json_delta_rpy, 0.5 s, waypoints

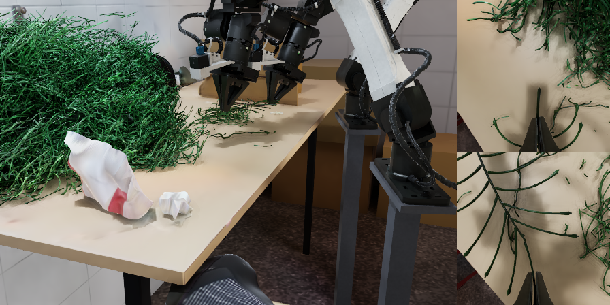R 223 -156 127, 36 24 -90, 55 -84 0, 4. L 328 -10 140, 20 23 -95, 74 -67 -1, 3. Camera 247 984 337, 7 -95 -29, -100 -7 0

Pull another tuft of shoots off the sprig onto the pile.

{"right": {"position": {"x": -18.9, "y": -16.9, "z": 0.3}, "rotation": {"roll": -0.4, "pitch": 1.2, "yaw": -0.3}, "grip": 0.00}, "left": {"position": {"x": 0.2, "y": 0.1, "z": 0.7}, "rotation": {"roll": -0.1, "pitch": 0.0, "yaw": 0.0}, "grip": 0.00}}
